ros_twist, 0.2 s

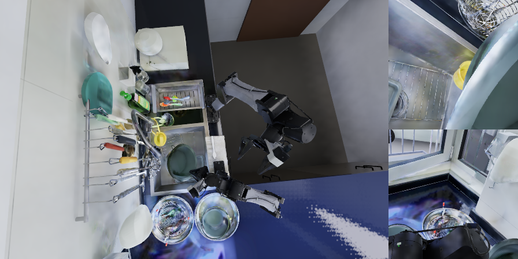R -36 124 517, 66 73 -19, 75 -62 22, 92. L 174 168 227, 78 -25 -58, 22 -75 62, 14. Camera 154 74 1065, -1 -16 -99, -100 9 0

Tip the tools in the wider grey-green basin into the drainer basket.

right_twist: {linear: {x: 0.000, y: 0.000, z: 0.000}, angular: {x: 0.00, y: 0.00, z: 0.00}}
right_gripper: {position: 0.092}
left_twist: {linear: {x: -0.025, y: 0.113, z: -0.004}, angular: {x: -0.04, y: 0.11, z: 0.77}}
left_gripper: {position: 0.000}
